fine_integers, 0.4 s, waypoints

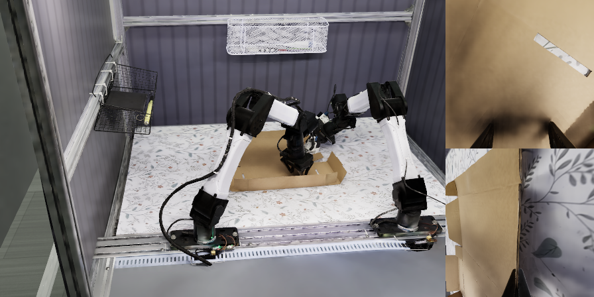R 515 -136 26, 27 70 -66, 4 -70 -72, 1. L 307 -44 16, 14 -18 -97, -81 -58 -1, 53. Camera -997 331 889, 86 -7 -50, -8 -100 0
51455,-13577,2564,-23162,892,-3422,140,30657,-4383,1591,26928,-13827,3104,5299

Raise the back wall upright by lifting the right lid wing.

50498,-13522,7032,-22483,-642,-6814,0,30038,-3762,578,27095,-13904,2569,5404
